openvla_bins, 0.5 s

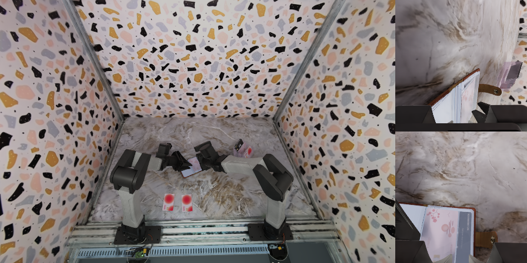R 33 203 965, -37 5 93, 86 -36 36, 24. L -47 207 955, 72 12 68, 52 -75 -41, 22. Camera 883, 3 -66 -75

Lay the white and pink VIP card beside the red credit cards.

128 128 128 128 128 128 81 129 128 128 129 128 129 77
